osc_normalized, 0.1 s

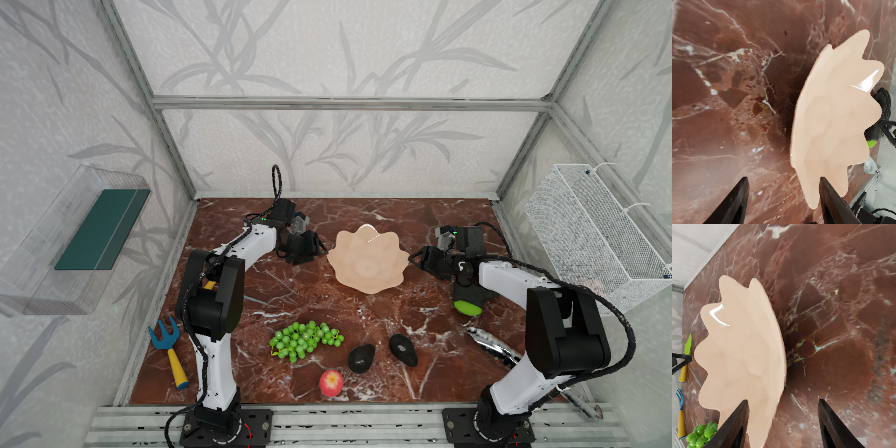R 400 -189 90, 51 54 -68, -3 -77 -64, 52. L 426 101 92, 22 -61 -76, -1 -78 63, 53. Camera -124 65 893, 64 -2 -77, -1 -100 1

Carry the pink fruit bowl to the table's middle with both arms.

[0.000, 0.000, 0.000, 0.000, 0.000, 0.000, -0.10, 0.000, 0.000, 0.000, 0.000, 0.000, 0.000, -0.12]
